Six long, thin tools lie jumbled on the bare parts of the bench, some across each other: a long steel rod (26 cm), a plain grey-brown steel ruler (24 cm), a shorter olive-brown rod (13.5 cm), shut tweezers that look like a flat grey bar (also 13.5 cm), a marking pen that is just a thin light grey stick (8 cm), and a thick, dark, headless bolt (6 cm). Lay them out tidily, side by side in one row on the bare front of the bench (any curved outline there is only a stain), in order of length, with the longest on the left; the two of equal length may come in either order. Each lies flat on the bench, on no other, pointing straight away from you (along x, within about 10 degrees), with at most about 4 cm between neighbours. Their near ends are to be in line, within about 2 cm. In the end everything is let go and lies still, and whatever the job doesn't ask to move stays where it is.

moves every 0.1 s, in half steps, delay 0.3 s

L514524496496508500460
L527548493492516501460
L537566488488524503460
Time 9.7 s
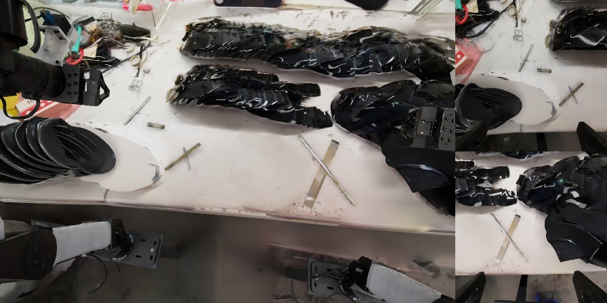C566 R595607309505589546599501487095 L424608336507589546599499488095

L543560489492528503472
L543552491496528502482
L543552491498528502495
L545554493498530502500
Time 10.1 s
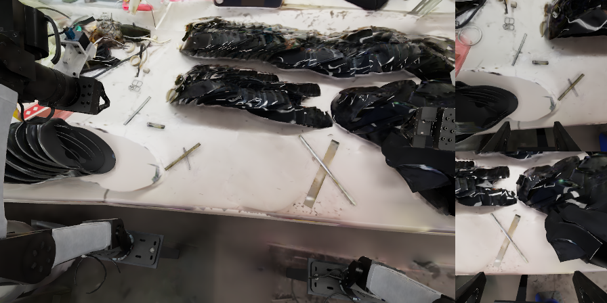C566 R595607309505589546599501487095 L428619333510593536598498479033

L547554493496530502500
L548554495496530504500
L547556493496528504500
L545560493494528505500
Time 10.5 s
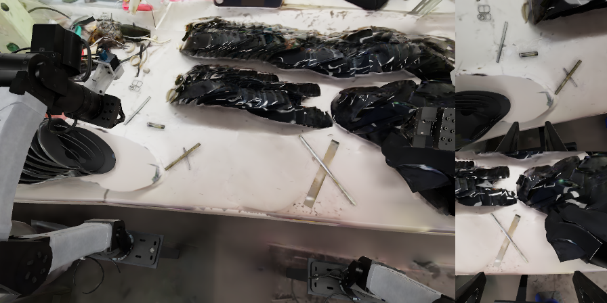C566 R595607309505589546599501487094 L434629331512595529594498467028

L542562495494526505500
L540564497495526507500
L542568497493528507500
L542568495493528509500
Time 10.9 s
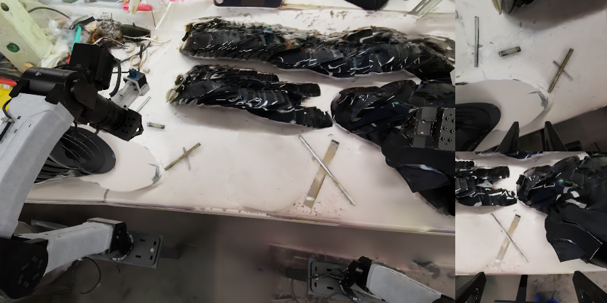C566 R595607309505589546599501487094 L443641328515596522587498451028

L540568496493528509500
L538568496495526509500
L536570496495526509500
L524548499497518506500
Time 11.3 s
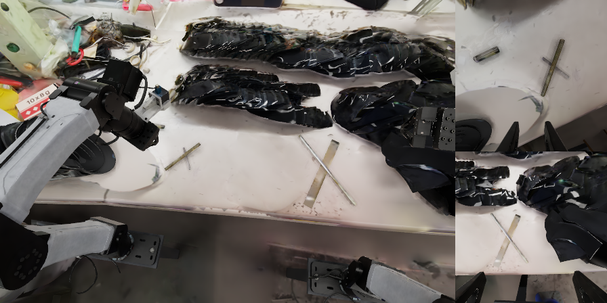C566 R595607309505589546599501487094 L450652326514598514579498439028

L522544502497518506500
L518540502498516504500
L520546496497518506500
L511534495496512504500
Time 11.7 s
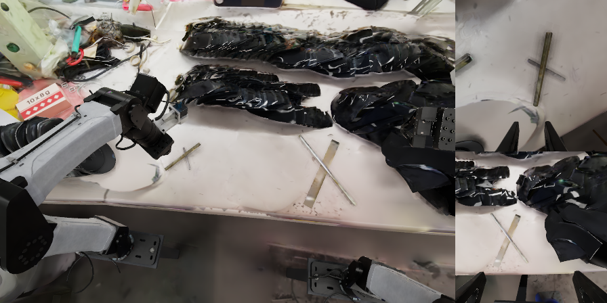C566 R595607309505589546599501487094 L455661326511599509572498431028

L508528499496510504500
L506524499498510504500
L506528495496510504500
L503526494494510505500
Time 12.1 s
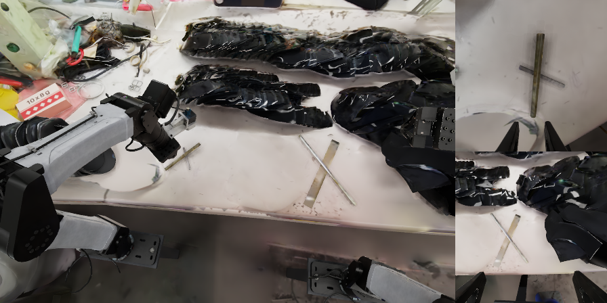C566 R595607309505589546599501487094 L457667325510599507567499426028

L502524496494508505500
L502522496496508504500
L503522494496508504500
L503520492496508504500
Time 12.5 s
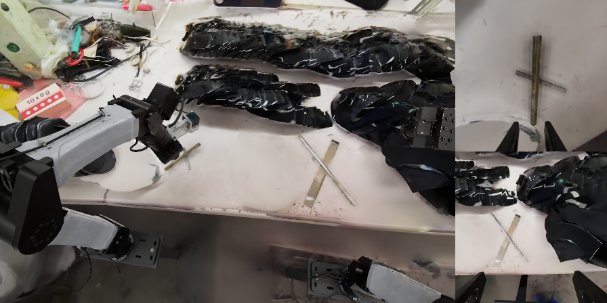C566 R595607309505589546599501487094 L458671326509599506564499423028

L501514492496506504500
L497510492496504504500
L497506492496502502500
L497506492
